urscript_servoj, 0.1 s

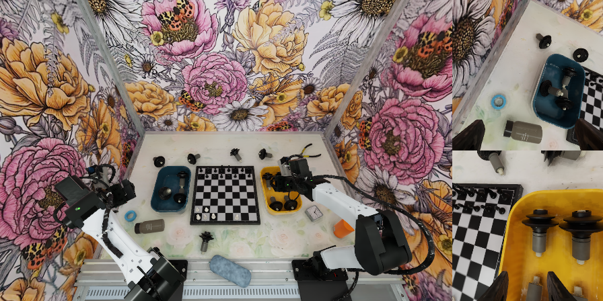R joints 16 80 46 -19 -12 13, 334 -174 102, 51 35 -78, 20 -94 -28, 42. L joints 51 56 65 -64 29 16, 207 435 255, 69 9 -72, 35 -91 22, 92. Camera -129 61 887, 64 -1 -77, 0 -100 1
servoj([0.2741, 1.3972, 0.8066, -0.3268, -0.2033, 0.2230]) # right
rq_move(139) # right
servoj([0.8935, 0.9704, 1.1258, -1.1142, 0.4976, 0.2848]) # left
rq_move(0) # left

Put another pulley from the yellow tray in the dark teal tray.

servoj([0.2548, 1.3821, 0.7543, -0.2909, -0.2055, 0.2200]) # right
rq_move(136) # right
